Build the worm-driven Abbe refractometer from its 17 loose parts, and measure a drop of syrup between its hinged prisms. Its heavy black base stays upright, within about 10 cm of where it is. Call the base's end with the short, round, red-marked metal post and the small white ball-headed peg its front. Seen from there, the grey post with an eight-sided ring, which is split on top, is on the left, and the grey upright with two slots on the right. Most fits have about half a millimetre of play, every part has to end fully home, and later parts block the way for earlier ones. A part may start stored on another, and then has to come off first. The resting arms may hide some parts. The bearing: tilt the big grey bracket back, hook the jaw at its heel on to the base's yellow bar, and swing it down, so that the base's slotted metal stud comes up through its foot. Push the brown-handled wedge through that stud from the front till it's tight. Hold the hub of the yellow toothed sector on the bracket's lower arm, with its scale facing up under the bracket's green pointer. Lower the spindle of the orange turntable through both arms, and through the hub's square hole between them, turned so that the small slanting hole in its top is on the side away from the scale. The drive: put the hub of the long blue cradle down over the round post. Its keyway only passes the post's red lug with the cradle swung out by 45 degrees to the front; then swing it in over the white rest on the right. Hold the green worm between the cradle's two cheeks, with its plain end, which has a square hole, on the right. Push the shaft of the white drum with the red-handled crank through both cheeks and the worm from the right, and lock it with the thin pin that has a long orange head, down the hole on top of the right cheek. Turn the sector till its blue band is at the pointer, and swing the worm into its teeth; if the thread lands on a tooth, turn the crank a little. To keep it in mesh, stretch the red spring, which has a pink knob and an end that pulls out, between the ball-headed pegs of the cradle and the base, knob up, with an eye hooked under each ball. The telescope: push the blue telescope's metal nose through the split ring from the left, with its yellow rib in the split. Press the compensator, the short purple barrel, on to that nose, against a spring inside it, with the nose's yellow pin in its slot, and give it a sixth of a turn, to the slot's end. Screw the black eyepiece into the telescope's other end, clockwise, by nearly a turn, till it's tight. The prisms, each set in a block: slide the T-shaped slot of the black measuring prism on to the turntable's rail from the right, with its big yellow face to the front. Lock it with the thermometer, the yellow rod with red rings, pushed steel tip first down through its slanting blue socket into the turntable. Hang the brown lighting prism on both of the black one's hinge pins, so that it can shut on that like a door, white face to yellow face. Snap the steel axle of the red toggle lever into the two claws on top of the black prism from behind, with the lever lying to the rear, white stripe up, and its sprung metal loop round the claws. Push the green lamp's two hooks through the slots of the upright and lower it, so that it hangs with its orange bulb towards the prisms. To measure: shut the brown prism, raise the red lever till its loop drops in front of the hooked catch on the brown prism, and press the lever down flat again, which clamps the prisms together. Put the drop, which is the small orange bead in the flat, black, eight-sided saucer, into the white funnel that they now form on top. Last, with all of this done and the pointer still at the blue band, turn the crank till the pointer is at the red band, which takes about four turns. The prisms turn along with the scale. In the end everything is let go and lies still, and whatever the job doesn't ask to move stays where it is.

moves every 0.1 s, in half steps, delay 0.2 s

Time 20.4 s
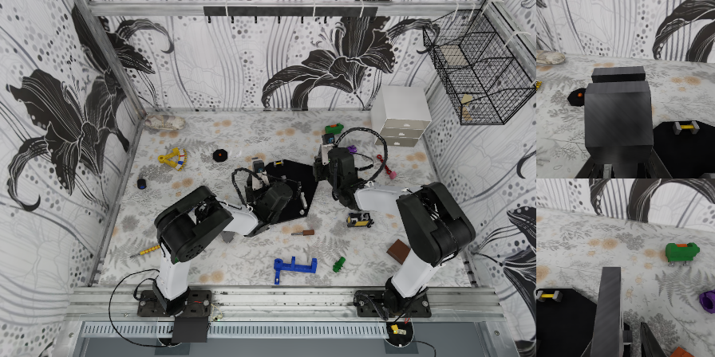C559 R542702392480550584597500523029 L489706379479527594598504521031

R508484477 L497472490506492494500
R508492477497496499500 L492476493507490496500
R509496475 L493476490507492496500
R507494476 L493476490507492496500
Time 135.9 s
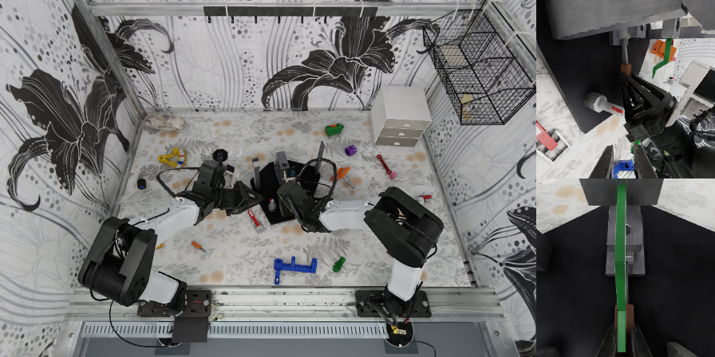C559 R516721366481570569597503524014 L492702352578558525556418515016

R500500500
R499502503
R500502504
R498502505
R497500506498502501490
R495498507
R498498505
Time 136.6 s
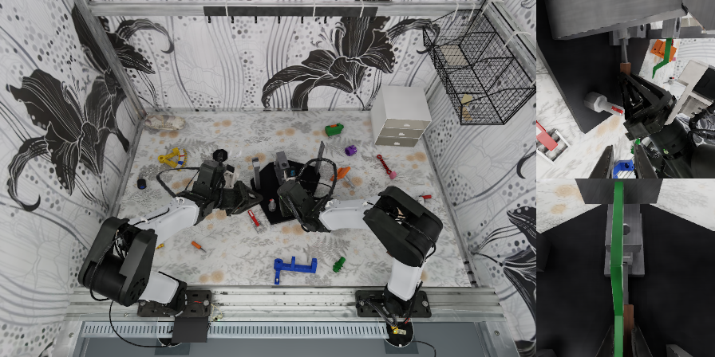C559 R516721367481570569597502524014 L492702352578558525556418515016

hold
hold
hold
hold
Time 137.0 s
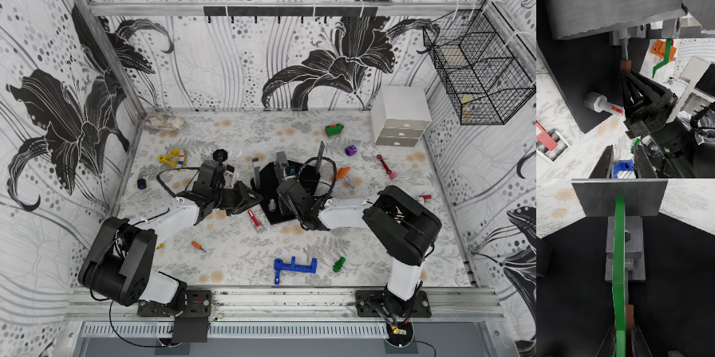C559 R516721368481570569597503524014 L492702352578558525556418515016

hold
R497502504
R499502510
R496502514
R495502516
R495500516
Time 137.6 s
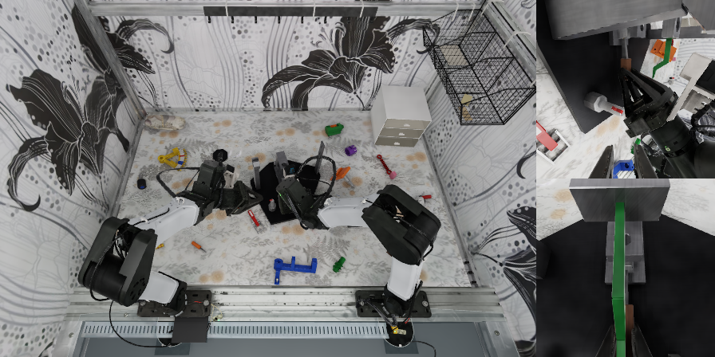C559 R515721369481570569597503523014 L492702352578558525556418515016

R495500516
R495500516
R496500518
R496498518
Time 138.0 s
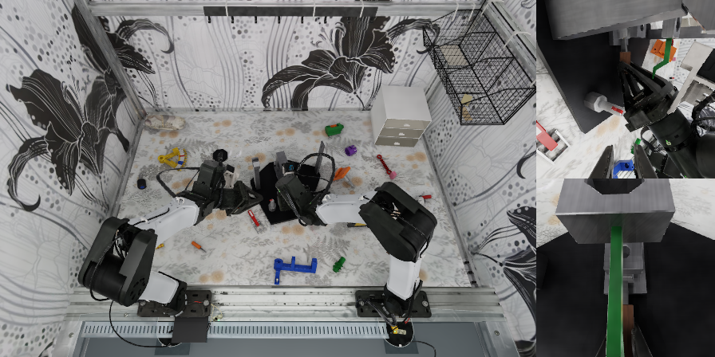C559 R515721372482571568597504522014 L492702352578558525556418515016

R496498518
R494498522
R492498527
R494498526
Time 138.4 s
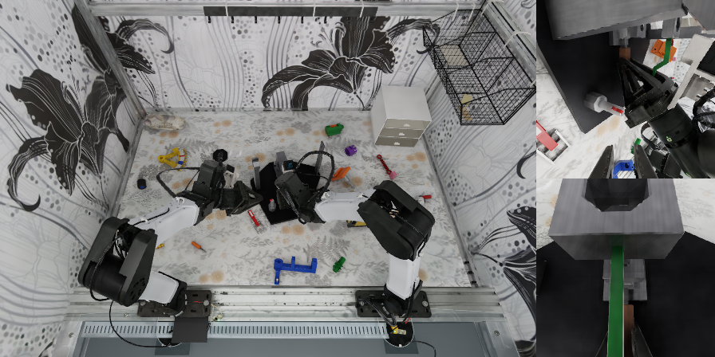C559 R514721373482572567597502523014 L492702352578558525556418515016

R493498524506500506490
R493498524506500506490
R493496524506500506490
R493496524506500506490
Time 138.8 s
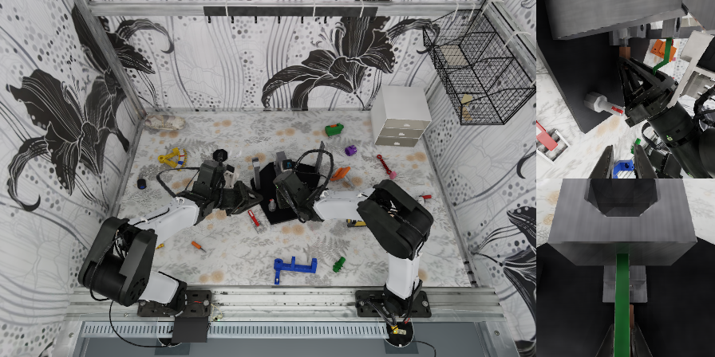C559 R514721373483573567597501524014 L492702352578558525556418515016

R493496524507500508490
R492498523507500508490
R493498524507500508490
R493496524507500508490
R493498524507500508490
R493496524507500508490
R493496524507500508490
R493496524507500508490
R495496523508502507490
R493496524508502507490
R497498511504500503490
R500500500500500500490
hold
hold
R500502500500500500514
R500500500500500500511
R500500500500500500509
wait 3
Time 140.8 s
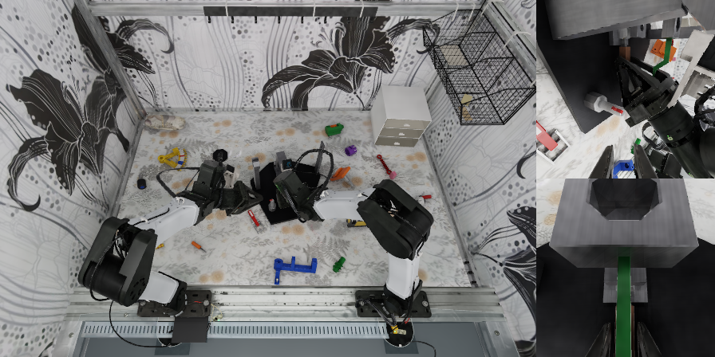C559 R514721373483573567597501524024 L492702352578558525556418515016

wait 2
R503496485
R506490474
R509486466
R513486470
R511478469
R511478474
R513480470
R513482470
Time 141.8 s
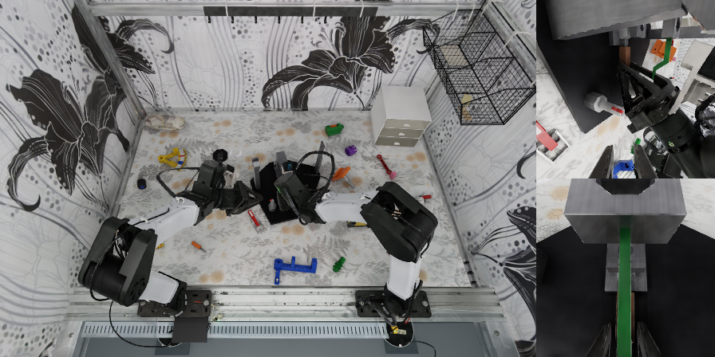C559 R515720370482573566597502524024 L492702352578558525556418515016

R516484471
R517484473
R517486477
R516486482
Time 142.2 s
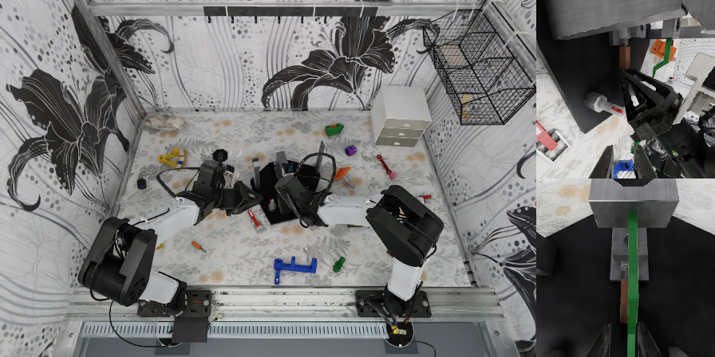C559 R515719367482573565597502525024 L492702352578558525556418515016

R513488486
R514490488
R514490488
R512490489
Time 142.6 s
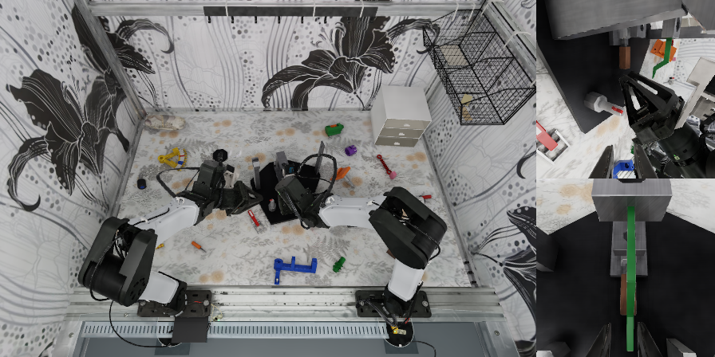C559 R515718366482573565597502524024 L492702352578558525556418515016

R512490489
R512490489
R512490489
R512490489
R510490493
R507494496
R505500497
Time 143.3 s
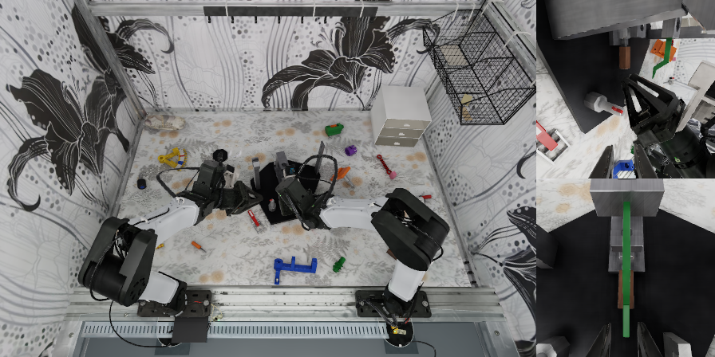C559 R516717365483573566597502524024 L492702352578558525556418515016

R505502497
R504502498
hold
hold
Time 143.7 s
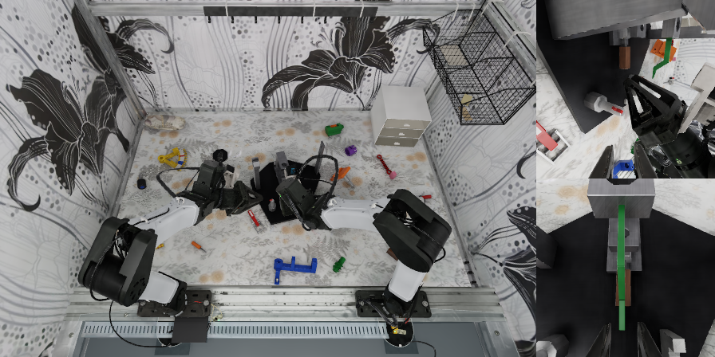C559 R517717365483573567597501523024 L492702352578558525556418515016

L471486505500496504500
L444472510499492507500
L417474540495478521500
L405476572495466532500
L401496590491458546500
L391524593484452554500
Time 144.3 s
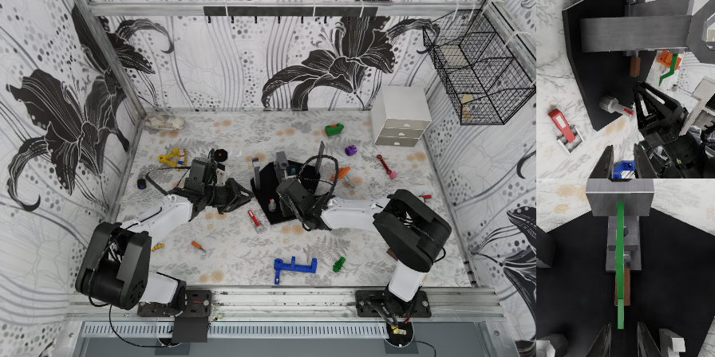C559 R517717365483573567597501523024 L483698358571563531559423522016

L380542586480448559500
L370544584479444562500
L362536577482444562507
L357530576483442564507
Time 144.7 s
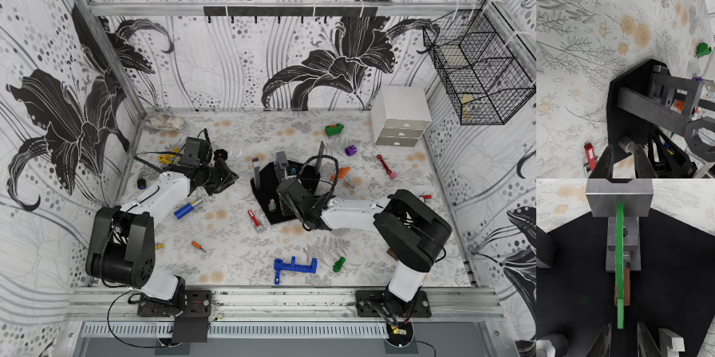C559 R517717365483573567597501523024 L468702374544580540569441542016

L349526566483442566506
L343522558484442568500
L341518548484444568500
L342514540486446567500
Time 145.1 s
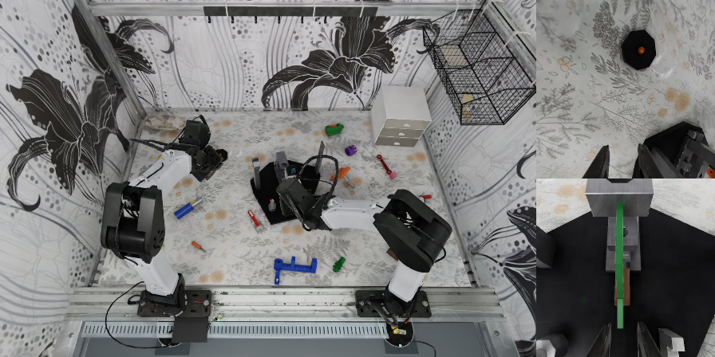C559 R517717365483573567597501523024 L450706387508591541570465562024

L354512529486452562500
L364510522488458557500
L381512512490466549500
L397514508491472541500
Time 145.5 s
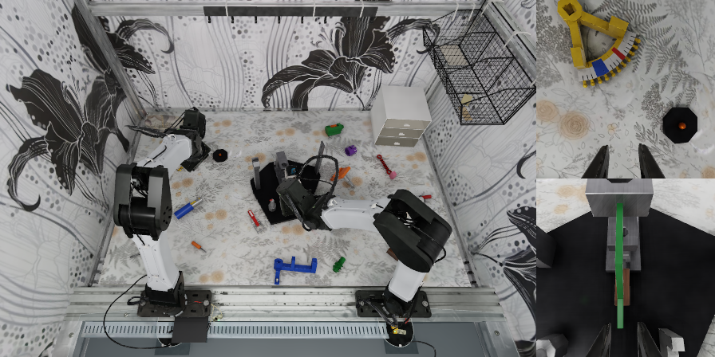C559 R517717365483573567597501523024 L431710395474590534561488578024

L419518506494480531500
L436518508496484523500
L450516504499488514500
L458514507500492512500
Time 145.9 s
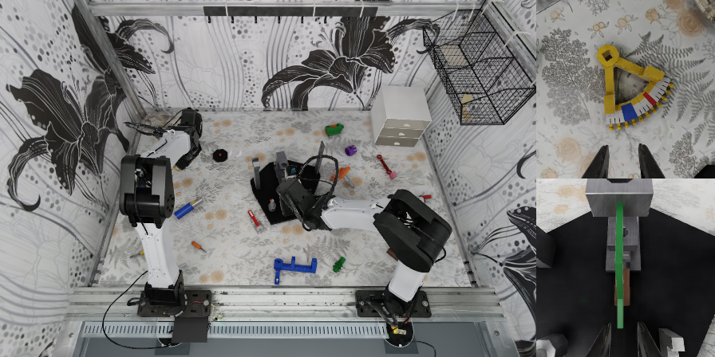C559 R517717365483573567597501523024 L420715397459587528555499584024

L467504507500494509500
L474500503500496509500
L479498500498496508500
L480498497498496508500
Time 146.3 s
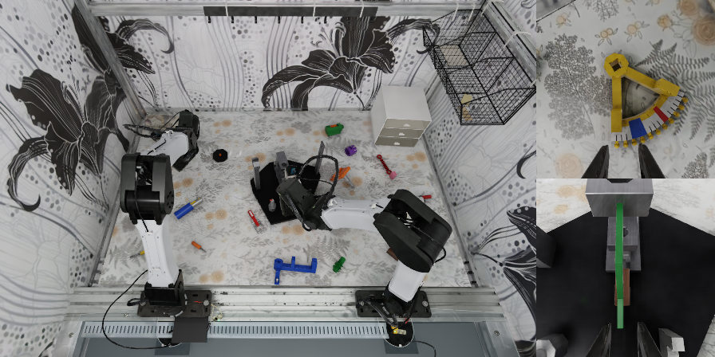C559 R517717365483573567597501523024 L417717398457586528553499585024

L480498497498496508500
L479498495498496508500
L479498495498496508500
L479498495498496508500
L481498494496496509500
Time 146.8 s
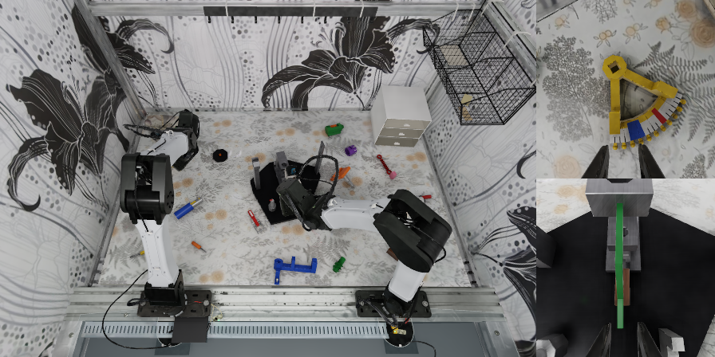C559 R517717365483573567597501523024 L417717399457586529553498585024

L480500493496496509500
L480500493495496507500
L480500493495496507500
L481500494495496507500
L481500494495496507500
L481500494495496507500
L481498494497496506500
L481498494497496506500
L484498495497496506500
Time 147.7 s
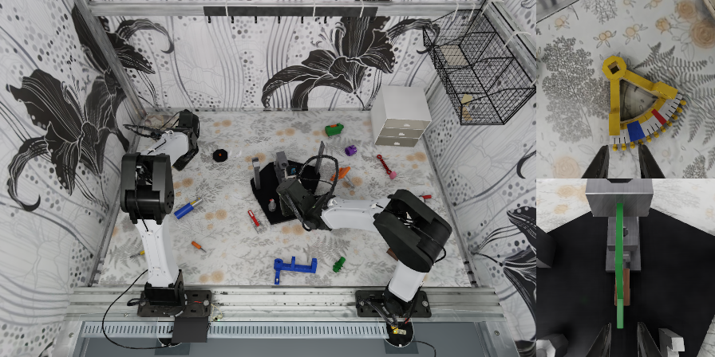C559 R517717365483573567597501523024 L417717399456585528553499585024

L484498495497498506500
L486498496497498506500
L486498496497498506500
L486498496498498505500
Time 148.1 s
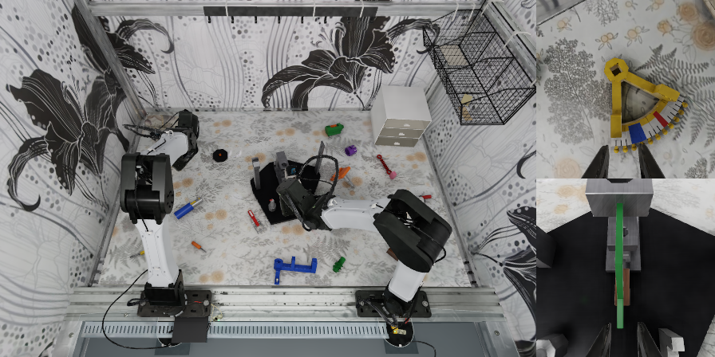C559 R517717365483573567597501523024 L416717399456585528553499585024

L486498496498498505500
L486498496496498505500
L487498493496498505500
L488498495496498505500
L486498496498498505500
L487498498498498505500
L486498496498498505500
L487498493496498505500
L487498493496498505500
L487498493496498505500
L486498496498498505500
L486498496498498505500
L489498497
L491500496
L491500496
L491500496
L491500496
L493500495
L494500497
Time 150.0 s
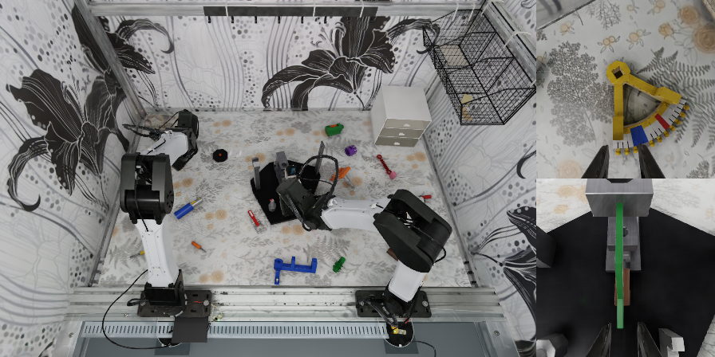C559 R517717365483573567597501523024 L416716399454584528552500585024

hold
hold
hold
hold
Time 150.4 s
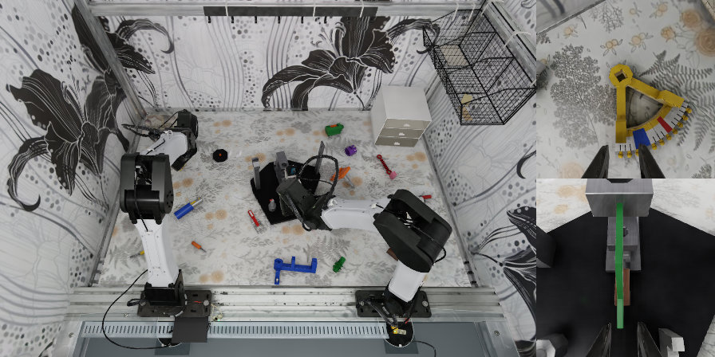C559 R517717365483573567597501523024 L415716398454584528552501585024

L494512501
L488522502497498499500
L486528503
L487528505
L492518511
L496514514
L498512513
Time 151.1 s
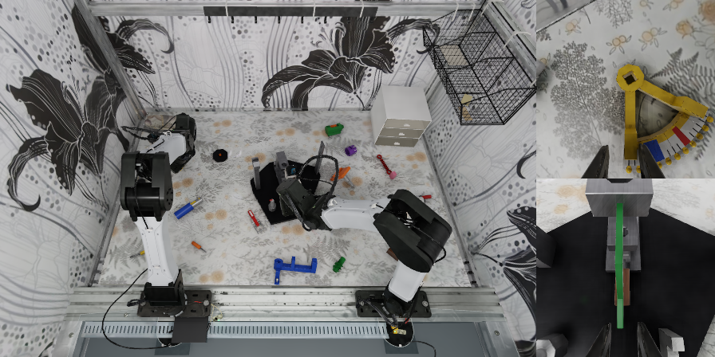C559 R517717365483573567597501523024 L412721398453585524551504586024

L497514511
L495514512
L497512511
L499510507
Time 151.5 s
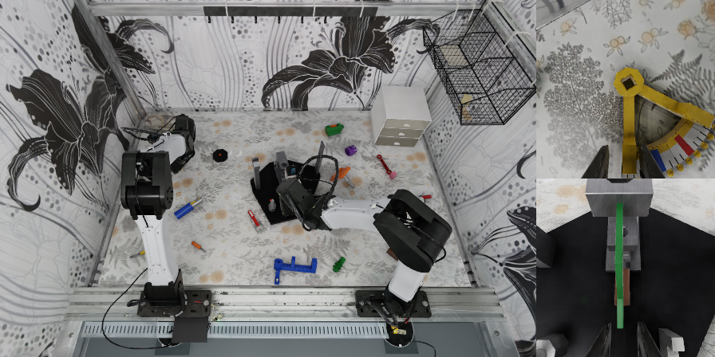C559 R517717365483573567597501523024 L411723399453585525551503586024

L501506506
L503504505
L505506504
L505504504
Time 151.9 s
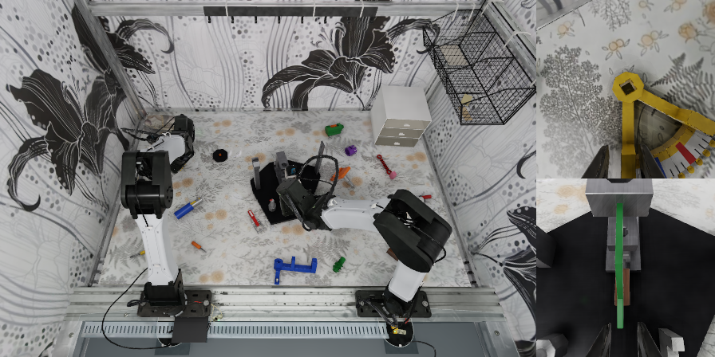C559 R517717365483573567597501523024 L410723399453584525551503586024

L505504504
L505504504
L505504504
L505504504
L504504503
L504504503
L505504502
L504502500
